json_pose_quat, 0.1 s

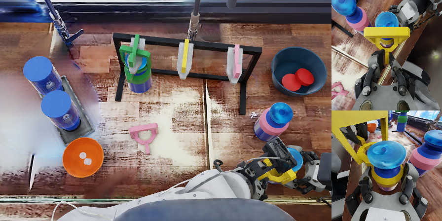R 353 -282 76, 35 92 -17, 93 -36 0, 83. L 308 -212 130, 33 -59 -74, -87 -50 1, 10. Camera 166 20 893, 38 0 -92, 0 -100 0
{"right": {"position": [0.353, -0.282, 0.076], "rotation": [0.366, -0.632, -0.432, -0.530], "gripper": 0.083}, "left": {"position": [0.308, -0.212, 0.130], "rotation": [0.186, 0.807, -0.465, 0.311], "gripper": 0.010}}

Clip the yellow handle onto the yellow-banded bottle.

{"right": {"gripper": 0.074}, "left": {"position": [0.310, -0.215, 0.133], "gripper": 0.000}}
